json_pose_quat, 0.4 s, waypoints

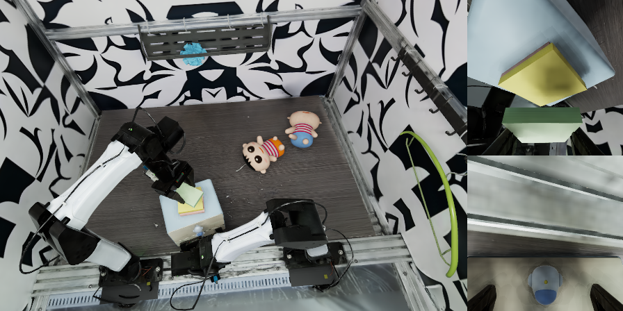R 78 66 43, 60 18 -78, -29 96 0, 87. L 159 88 238, -22 -36 -91, 84 -55 2, 49. Camera -170 -38 909, 55 -3 -83, -8 -100 -2
{"right": {"position": [0.078, 0.066, 0.043], "rotation": [0.326, -0.139, 0.934, 0.049], "gripper": 0.087}, "left": {"position": [0.159, 0.088, 0.238], "rotation": [0.112, 0.860, 0.461, -0.187], "gripper": 0.049}}

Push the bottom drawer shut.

{"right": {"position": [0.079, 0.068, 0.049], "rotation": [0.330, -0.136, 0.932, 0.057]}, "left": {"position": [0.159, 0.088, 0.237], "rotation": [0.110, 0.859, 0.463, -0.188], "gripper": 0.035}}
